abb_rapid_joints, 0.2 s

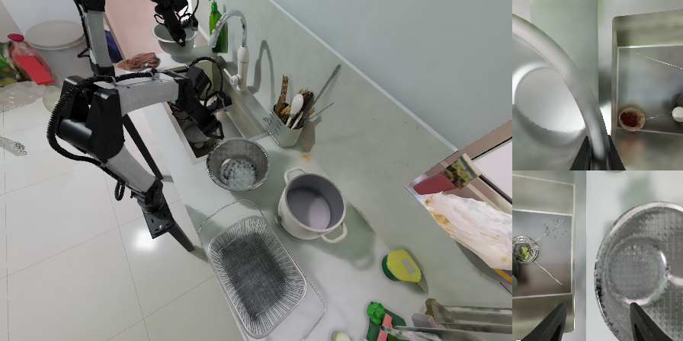R joints 34 85 61 -49 27 27, 302 -198 366, 48 -22 -85, -1 -97 25, 60. L joints 16 107 86 -49 -6 19, 409 442 349, 29 19 -94, -1 -98 -20, 13. Camera 101 -679 953, 35 39 -85, 85 -52 11
T_ROB_R: MoveAbsJ [33.9,85.0,61.3,-48.6,26.8,26.8], vmax, fine, tool0;
T_ROB_R: g_MoveTo 59.8;
T_ROB_L: MoveAbsJ [15.6,107.3,85.7,-48.7,-5.8,19.1], vmax, fine, tool0;
T_ROB_L: g_MoveTo 12.5;

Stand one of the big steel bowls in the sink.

T_ROB_R: g_MoveTo 60.2;
T_ROB_L: MoveAbsJ [11.1,105.7,83.1,-48.4,-7.4,14.6], vmax, fine, tool0;
T_ROB_L: g_MoveTo 0.0;
